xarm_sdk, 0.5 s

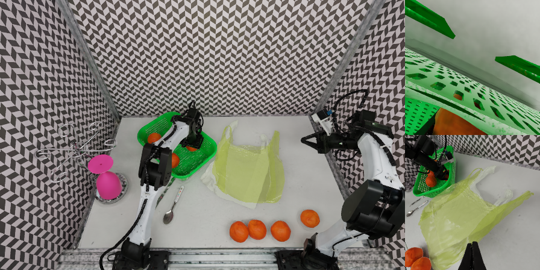R 366 -316 260, 47 67 -58, 60 -72 -35, 0. L 515 128 34, 26 -8 -96, -33 -94 -1, 63. Camera -120 67 903, 63 1 -78, 0 -100 -1
right.set_servo_cartesian([366.0, -316.1, 259.9, -149.0, -47.7, 15.8])
right.set_gripper_position(0)
left.set_servo_cartesian([514.5, 127.7, 34.4, -179.7, -15.7, -19.3])
left.set_gripper_position(568)

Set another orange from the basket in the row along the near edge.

right.set_servo_cartesian([365.9, -316.2, 259.8, -149.1, -47.7, 15.8])
left.set_servo_cartesian([512.8, 128.0, 37.2, -179.8, -15.2, -19.3])
left.set_gripper_position(515)
